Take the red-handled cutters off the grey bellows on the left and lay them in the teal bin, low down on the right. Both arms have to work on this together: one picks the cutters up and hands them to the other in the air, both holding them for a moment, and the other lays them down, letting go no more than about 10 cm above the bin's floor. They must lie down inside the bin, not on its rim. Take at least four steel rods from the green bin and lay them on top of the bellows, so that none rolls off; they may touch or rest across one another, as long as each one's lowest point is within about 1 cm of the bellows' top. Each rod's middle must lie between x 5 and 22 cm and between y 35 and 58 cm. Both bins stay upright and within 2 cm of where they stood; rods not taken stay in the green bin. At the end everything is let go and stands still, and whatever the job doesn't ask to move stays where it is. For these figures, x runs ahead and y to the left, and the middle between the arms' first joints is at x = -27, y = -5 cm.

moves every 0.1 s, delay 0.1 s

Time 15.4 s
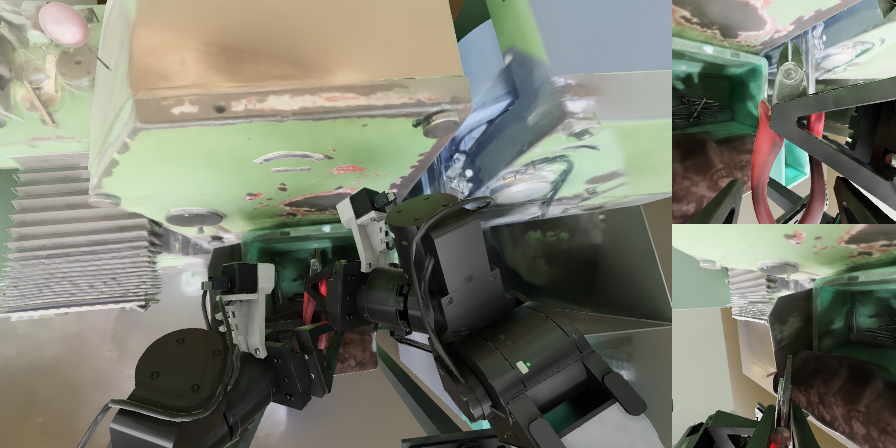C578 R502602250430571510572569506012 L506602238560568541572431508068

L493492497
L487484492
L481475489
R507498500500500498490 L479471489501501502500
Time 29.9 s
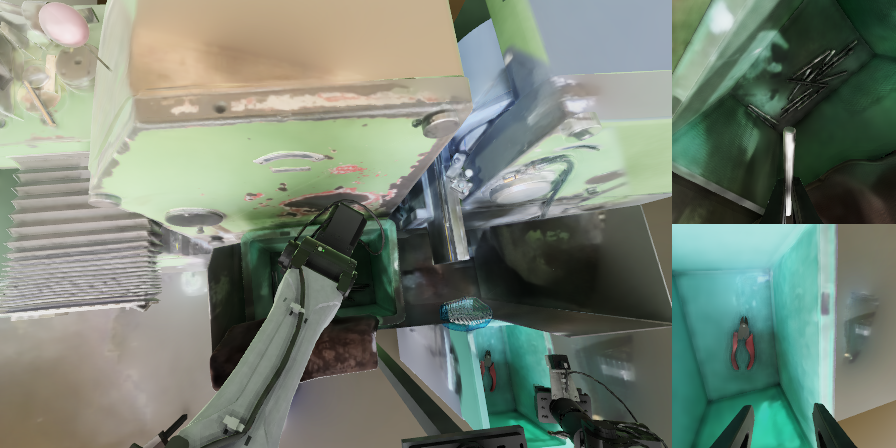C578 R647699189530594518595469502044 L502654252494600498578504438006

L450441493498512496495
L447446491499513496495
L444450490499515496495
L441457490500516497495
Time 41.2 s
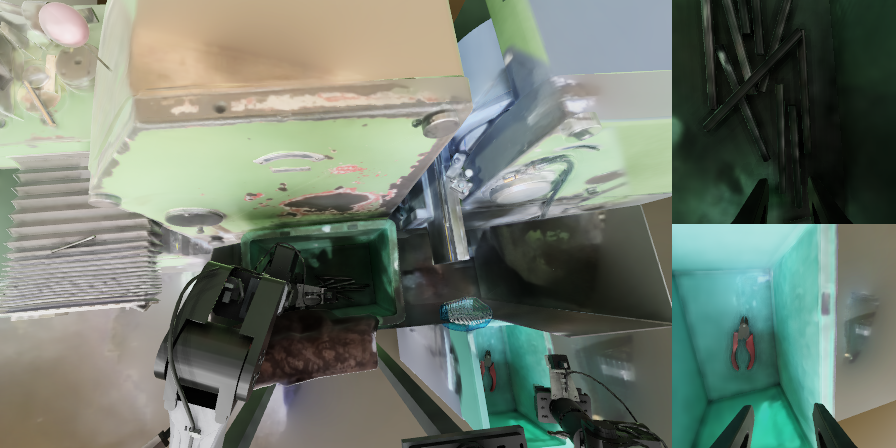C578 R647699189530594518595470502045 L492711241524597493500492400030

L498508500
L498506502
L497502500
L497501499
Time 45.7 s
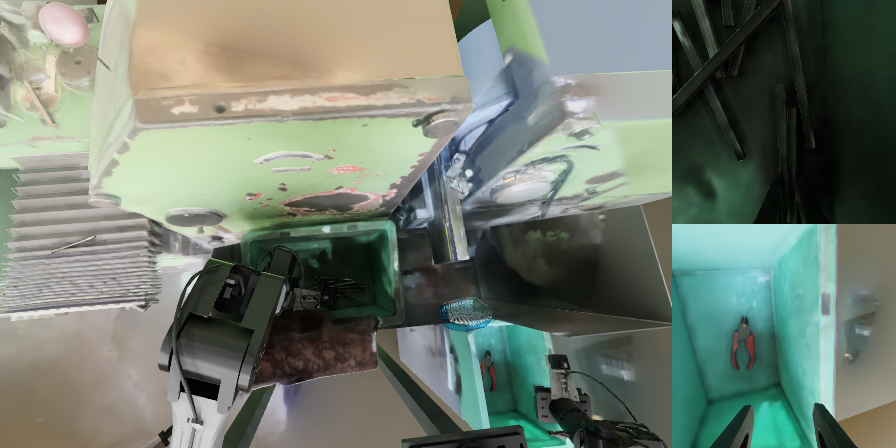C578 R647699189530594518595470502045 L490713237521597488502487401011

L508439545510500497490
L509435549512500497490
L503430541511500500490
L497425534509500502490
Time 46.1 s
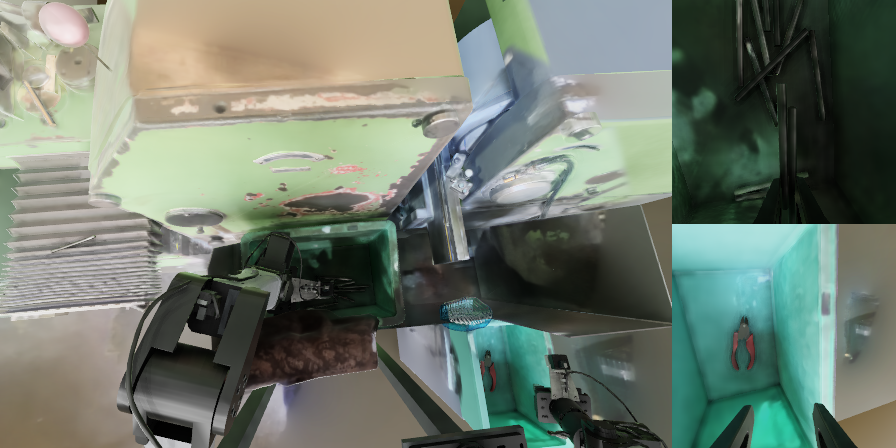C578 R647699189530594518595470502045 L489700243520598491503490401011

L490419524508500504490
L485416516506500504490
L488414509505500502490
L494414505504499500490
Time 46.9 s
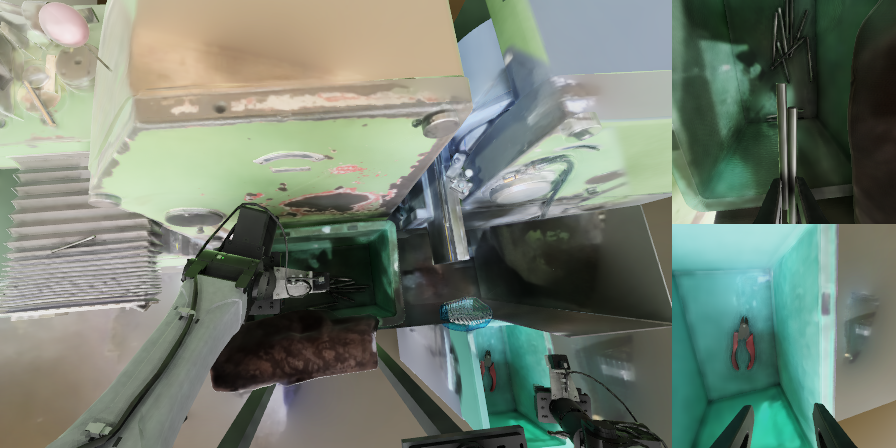C578 R647699189530594518595470502045 L483657248513599496505495400011

L479424506505490489490
L466430503505490491490
L454442503505490492490
L448449503506492493490
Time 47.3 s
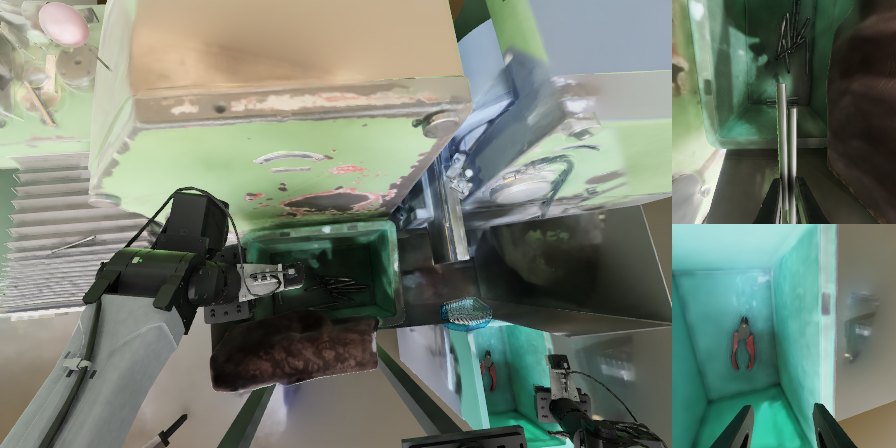C578 R647699189530594518595470502045 L473636248518598497519494402011

L443461504507493494490
L441469506509494495490
L439478510510495496490
L438486514511496496490
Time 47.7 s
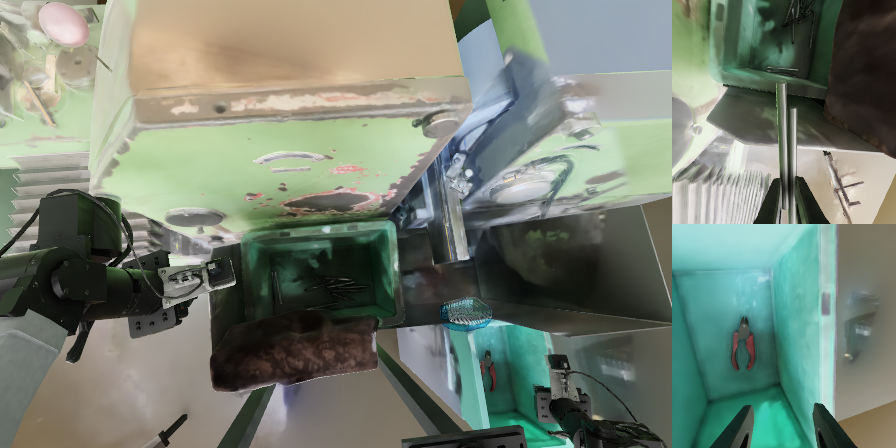C578 R647699189529594518595470502045 L451630244520598497533491406011

L438498519511498497490
L439510522510499497490
L440516525510500498490
L438518530512501499490
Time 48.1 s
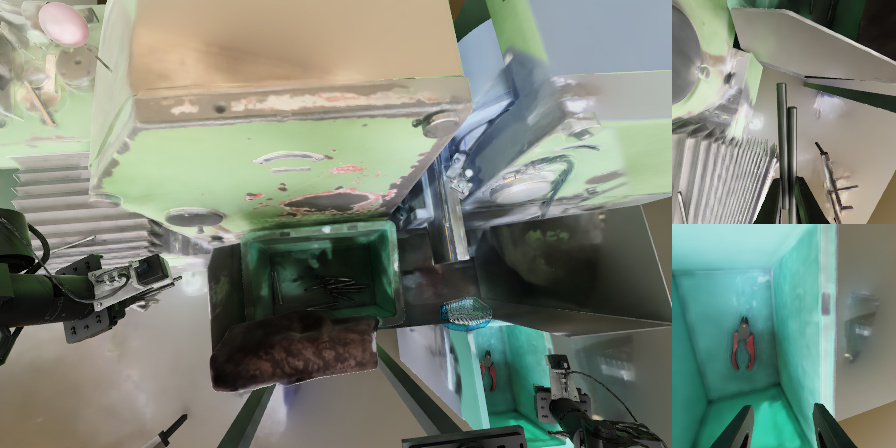C578 R647699189529594518595470502045 L430634243522598499541490409011

L434518534513501501490
L431519535514500502490
L429519535514500503490
L429520533514499503490
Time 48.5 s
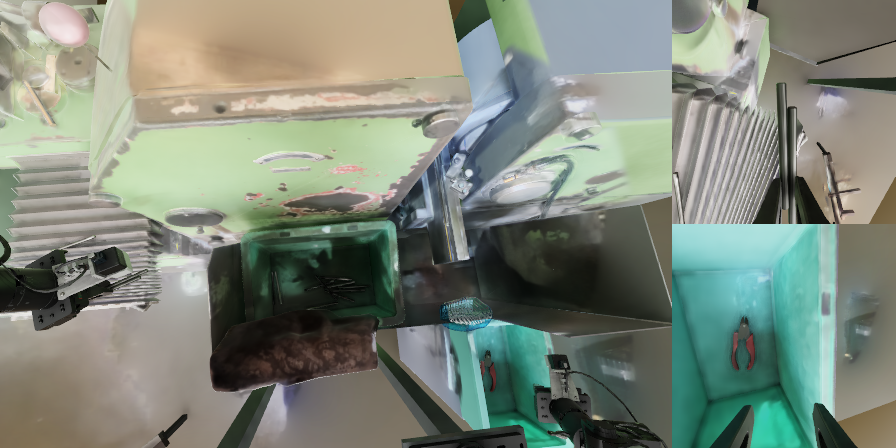C578 R647699189529594518595470502045 L409645246523597501544490411011

L432521532513499503490
L436522529512499502490
L450524525510500501490
L462524521508501500490
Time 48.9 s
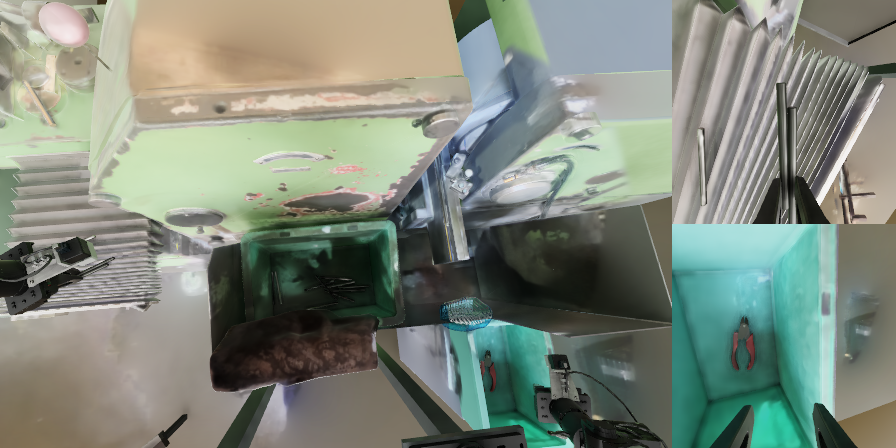C578 R647699189529594518595470502045 L387657251520598507548496413011

L479520517507502499490
L487515516507502499490
L493505514507502500490
L493500515508502501490
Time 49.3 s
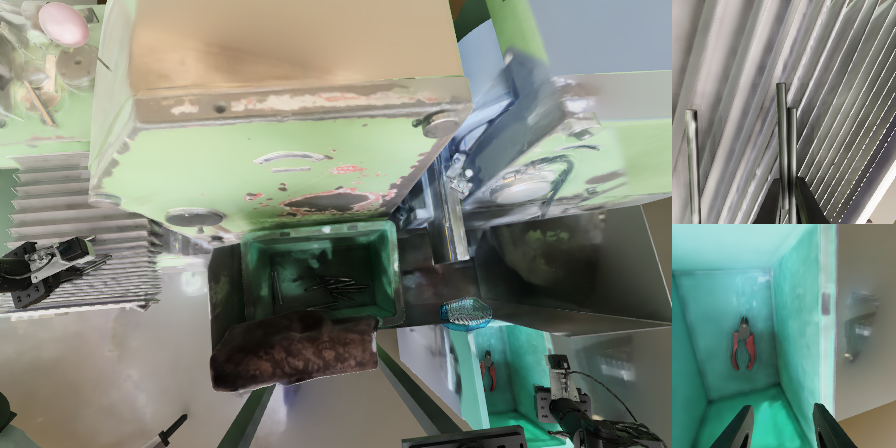C578 R647699189529594518595470502045 L381666252521597507548495413011

L494500514508501501490
L494500514508501501490
L494500514508501501490
L494500514508501501490
L494500514508501501490
L494500514508501501490
L494500514507501501490
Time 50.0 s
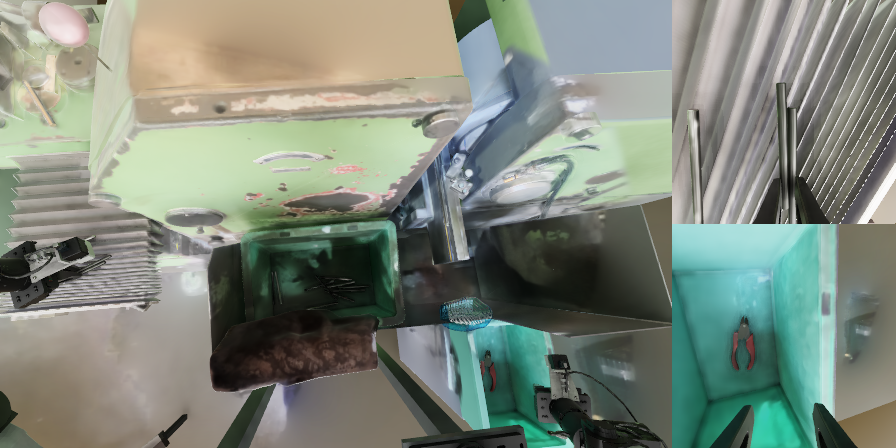C578 R647699189529594518595470502045 L381666253521597507548496412011

L495500513507501501490
L495500511505501501490
L497500507503500501490
L499500503
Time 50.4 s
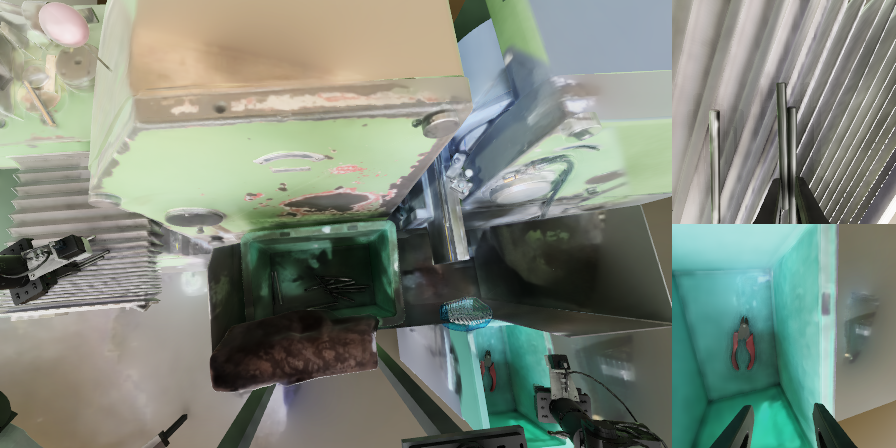C578 R647699189529594518595470502045 L380666255521597512547501412011

hold
hold
hold
L501501499499500500518
L500501499499500500518
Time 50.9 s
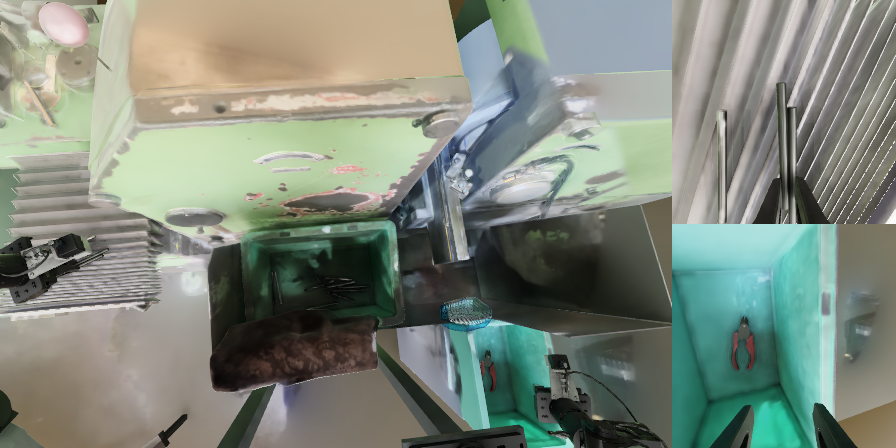C578 R647699189529594518595470502045 L379666256521597514547502412012

L501501498499500500514
L502499497
L502499497
L502499497
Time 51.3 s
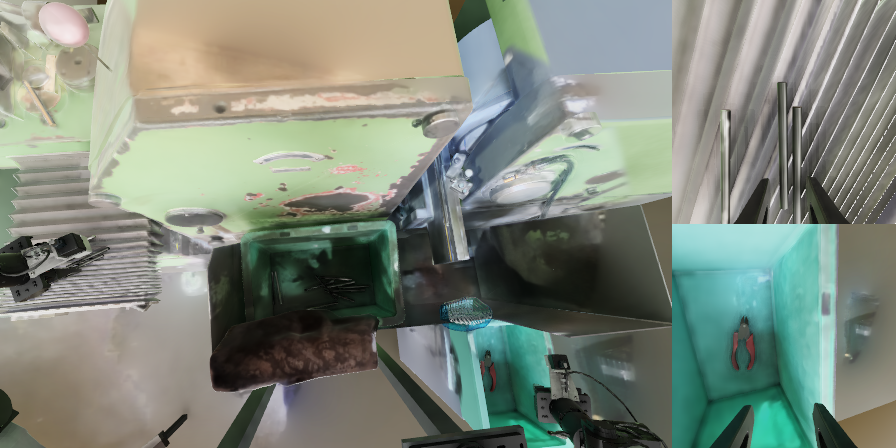C578 R647699189529594518595470502045 L379667257520597515547504412028

L502494497
L502489496
L505478496498499500500
L509466496497498500500
L523454493496495501500
L535442490495491502500
L550433491495487505500
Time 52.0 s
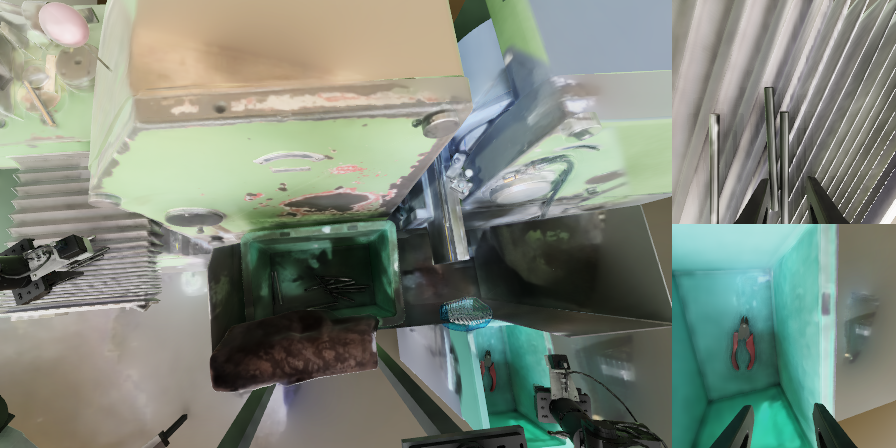C578 R647699189529594518595470502045 L383665254523597512549499413028

L554432498496484510500
L558438498495481512494
L558445496494479512494
L557449493494477512500
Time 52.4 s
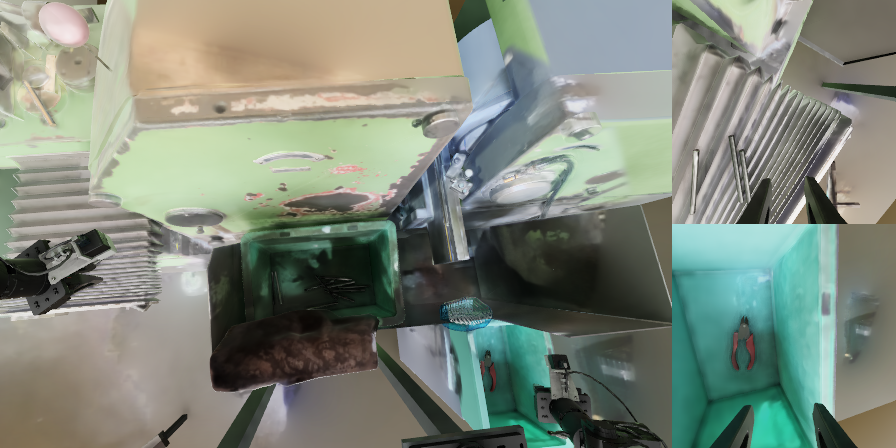C578 R647699189529594518595470502045 L401651252520598508556495418026

L557450489494475512500
L557449488494474512500
L558450487494474512500
L560455484493471511500
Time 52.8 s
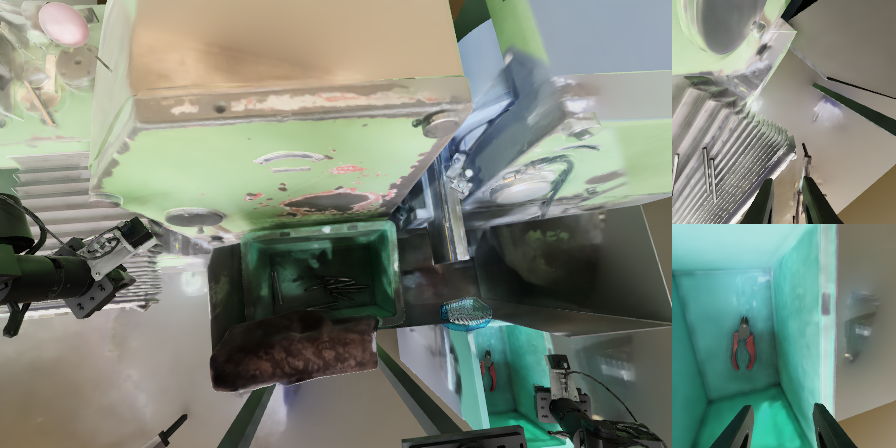C578 R647699189529594518595470502045 L425637252510599504571496430022

L562461478492468509500
L562470475493462507500
L561475475494458506500
L559482477496454505500
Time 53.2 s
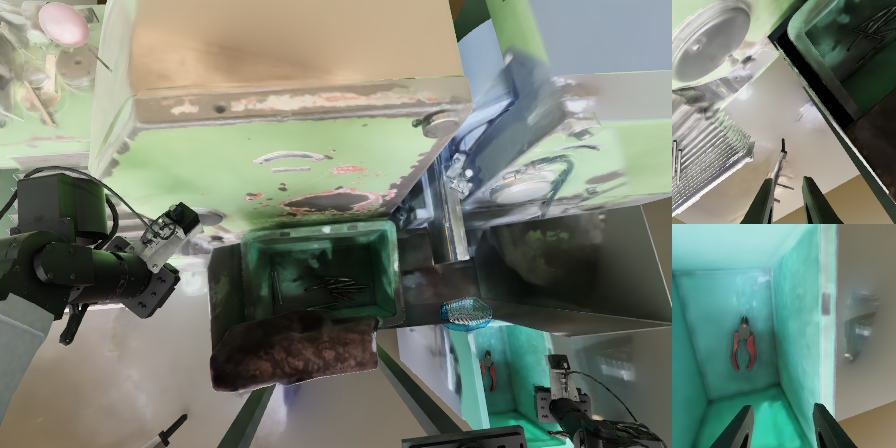C578 R647699189529594518595470502045 L448629251505600501586496449022

L558486480497451505500
L555494485498450505500
L553501490500449505500
L550510496501449505500
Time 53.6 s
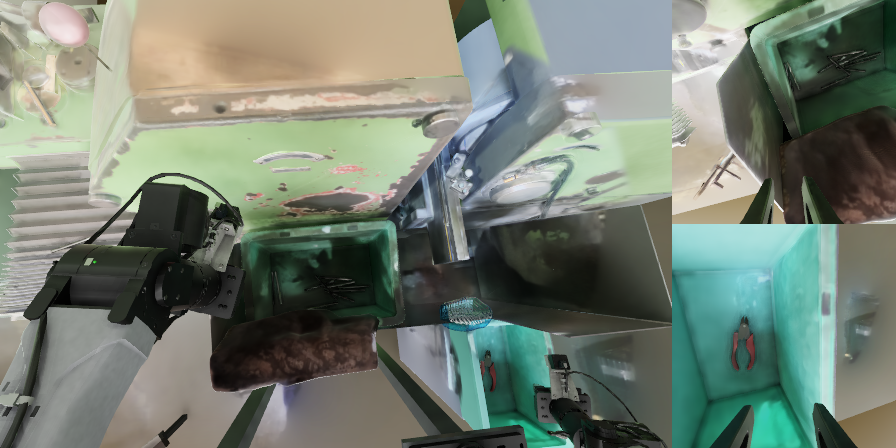C578 R647699189529594518595470502045 L470629247504600497599496485022

L547520503502449505500
L545531509502452505500
L543539512502455504500
L542544514503460504500
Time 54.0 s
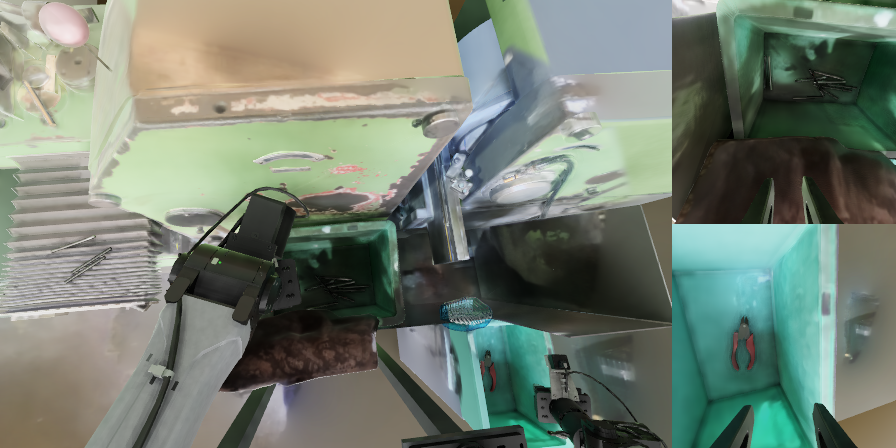C578 R647699189529594518595470502045 L488638247503600494597499526022

L541547516505464503500
L540551518506468503500
L540551520507472502500
L536554520508477501500
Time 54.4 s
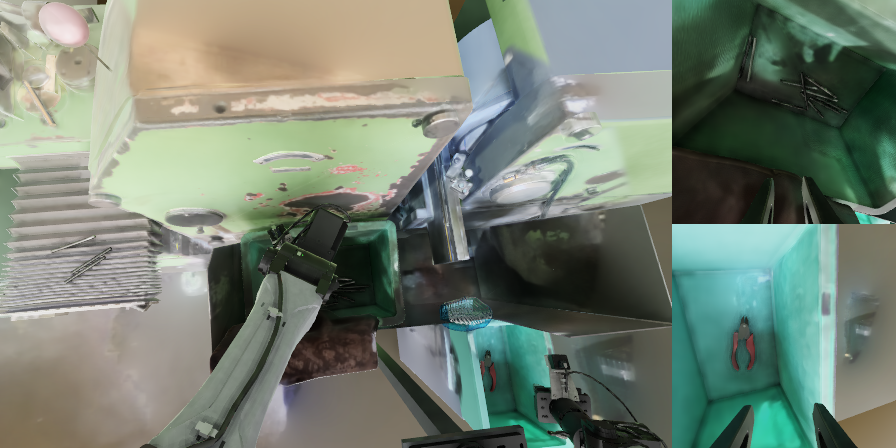C578 R647699189529594518595470502045 L501658247500600491584505553022

L532554520510482500500
L525557516510487500500
L520559514509491500500
L514559512509494500500
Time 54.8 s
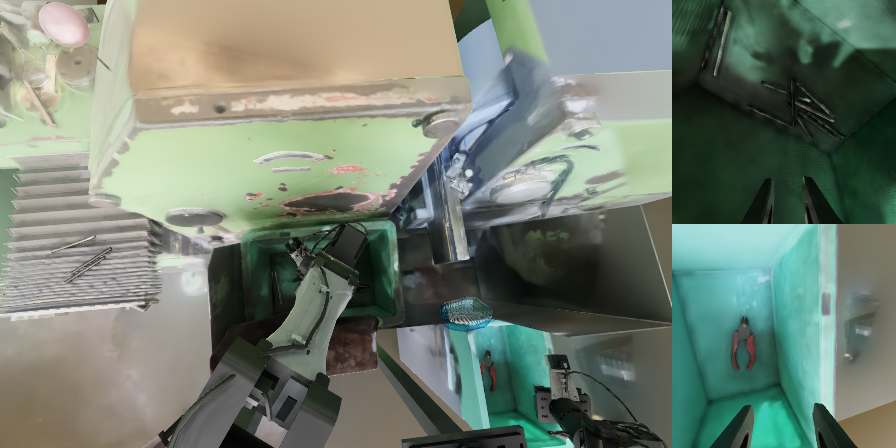C578 R647699189529594518595470502045 L508680246500600491576506565022

L510556513510496500500
L506548514510497499500
L504541515511498500500
L504527517510498500500
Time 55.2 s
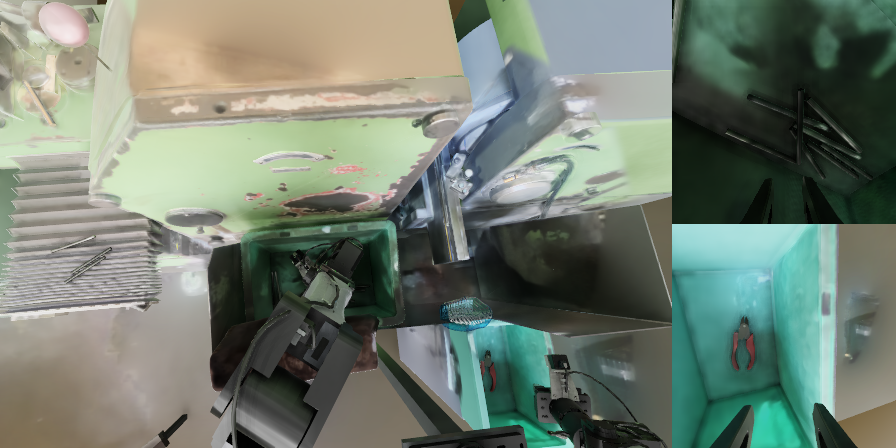C578 R647699189529594518595470502045 L509702243501600492574505567022

L503517518510499500500
L504504519509499501500
L504497518508499502500
L502494516506499502500
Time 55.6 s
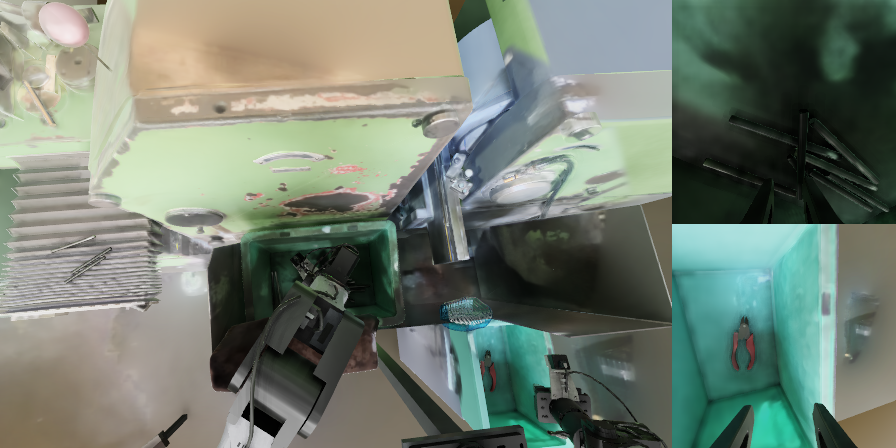C578 R647699189529594518595470502045 L509709244503600496574501568022

L501494514505499503500
L500494512505499503500
L499494511504499504500
L498495509504499504500
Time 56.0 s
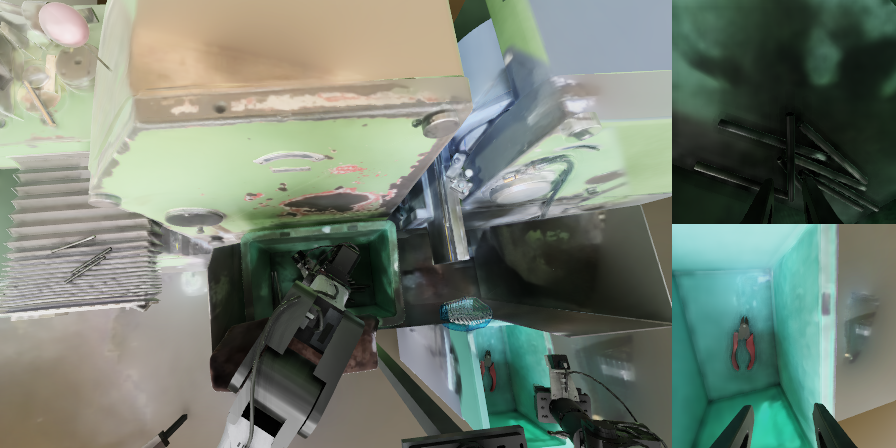C578 R647699189529594518595470502045 L510709245503600498574499568022

L499495507503499503500
L499496503
L500496501
L501496501
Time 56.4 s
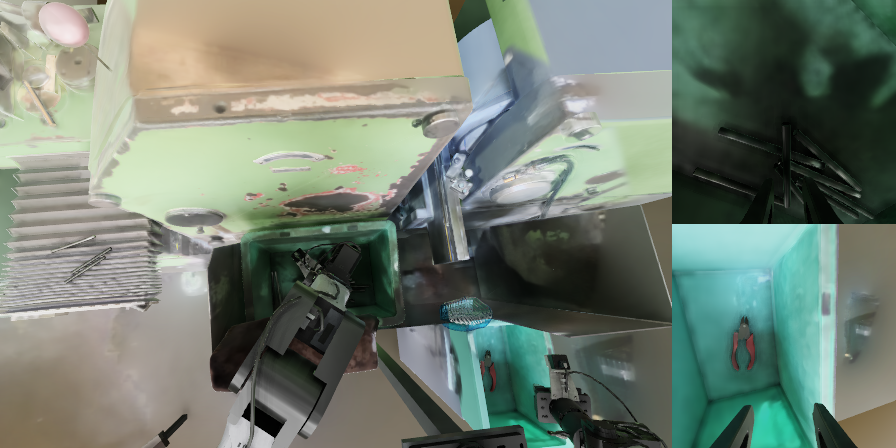C578 R647699189529594518595470502045 L509709247500600501573499568022

L501496501
L501496500
L501496500
L501497500
L501497501
L502497501
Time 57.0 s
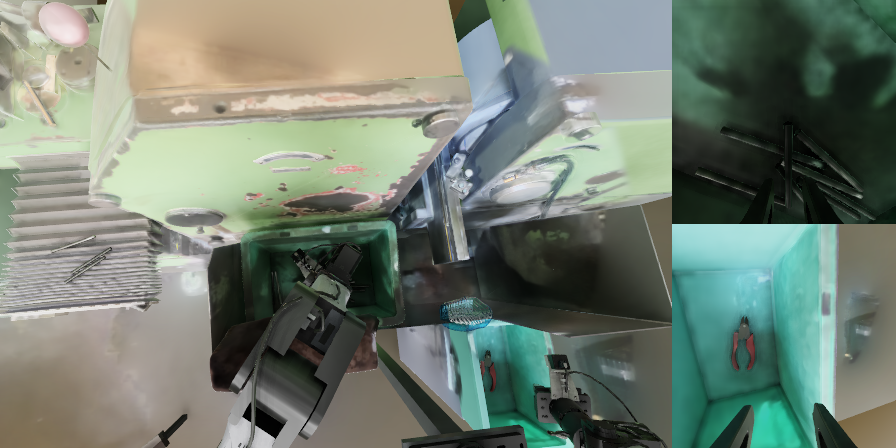C578 R647699189529594518595470502045 L509709247500600500573500568022

L502497502
L502497502
L501498501
hold
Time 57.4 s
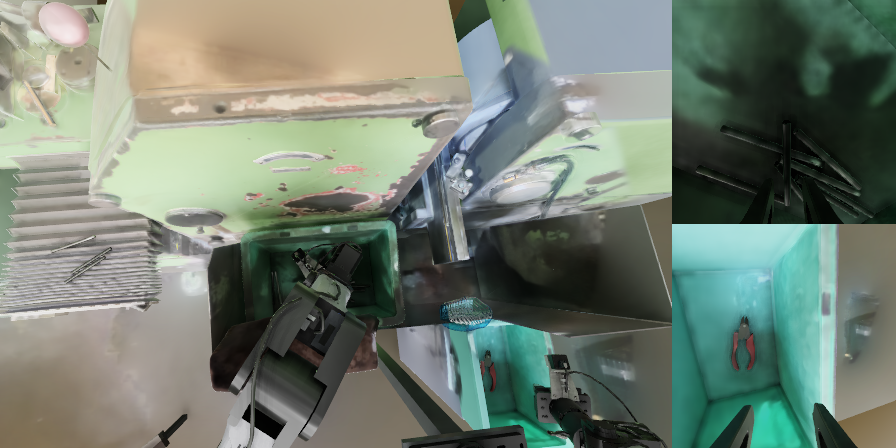C578 R647699189529594518595470502045 L509708247500600501573500568022

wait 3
L500504497
L500507496499500500500
L500512495498500501500
L499516494
L499518495
L496521492497500501500
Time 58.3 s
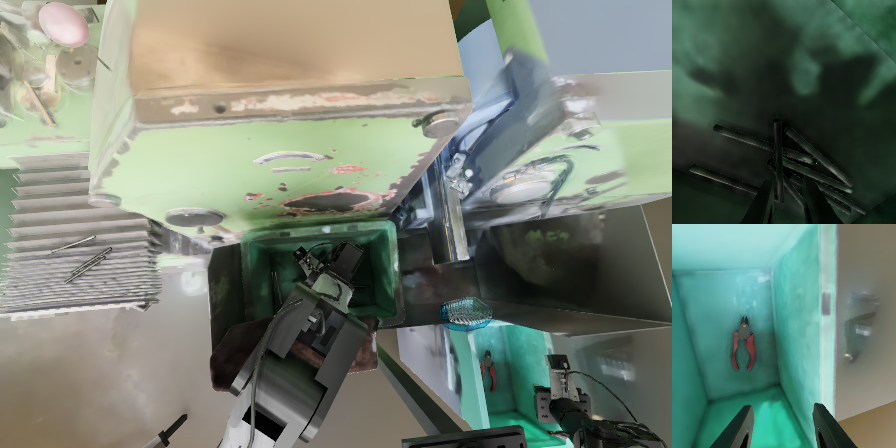C578 R647699189529594518595470502045 L510708248501600502573498568022

L494522490496500502500
L494520489496500502500
L494518489496500502500
L494517489496500502500
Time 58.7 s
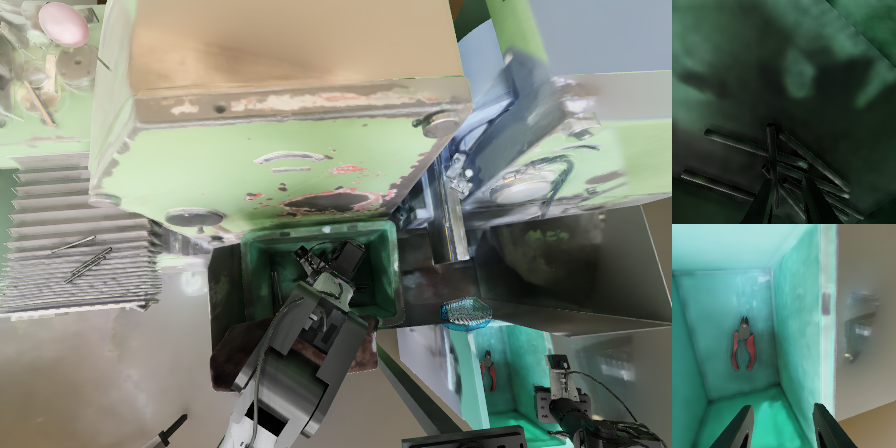C578 R647699189529594518595470502045 L511709249501600502573498568022

L493517488496500502500
L493517488496500502500
L493515488496500502478
L496509493498500501478
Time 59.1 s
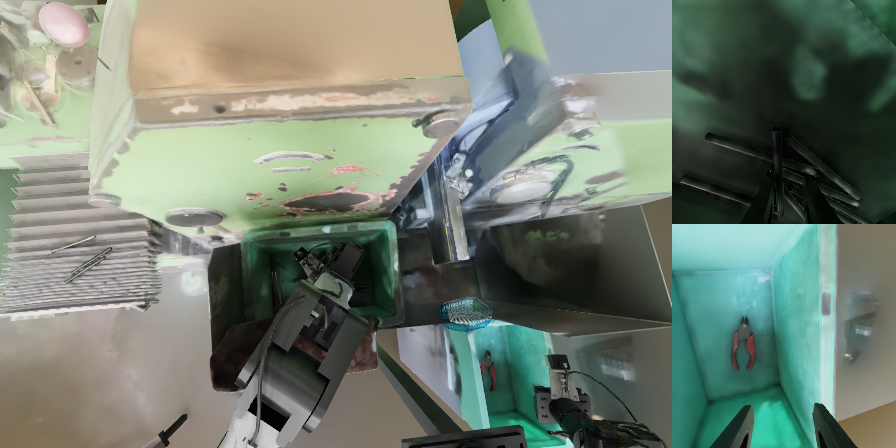C578 R647699189529594518595470502045 L510712247499600500573501568015

L500502498500500500493
L500502499500500500495
L500502499500500500495
L500502499500500500495
hold
hold
L500502499
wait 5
L500498499
L500494499
L500483500
L501473500
L503456503
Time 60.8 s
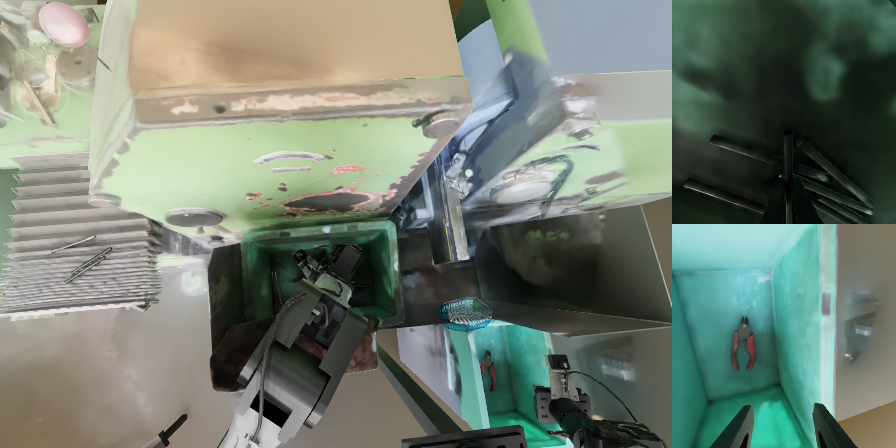C578 R647699189529594518595470503045 L509713246499600499573502568006

L507441508
L510424517
L509417519502500498495
L501413512
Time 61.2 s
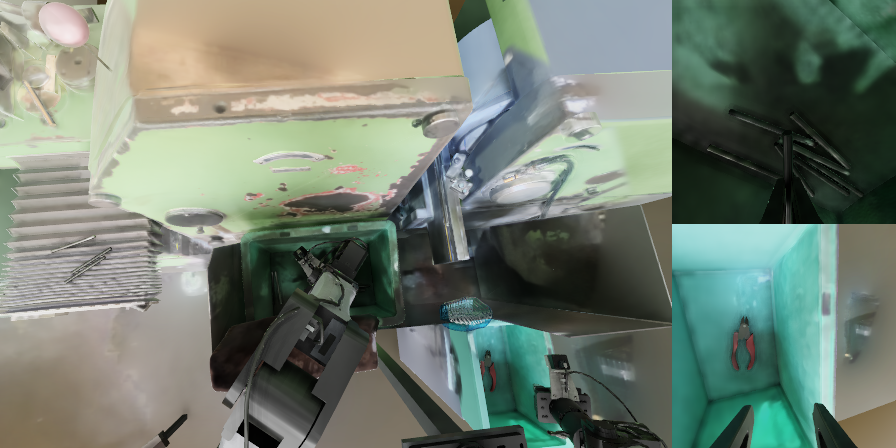C578 R647699189529594518595470503045 L511700248499600499573502568006

L493413506
L483413501498502500495
L476413498497504500495
L465415494497509501495
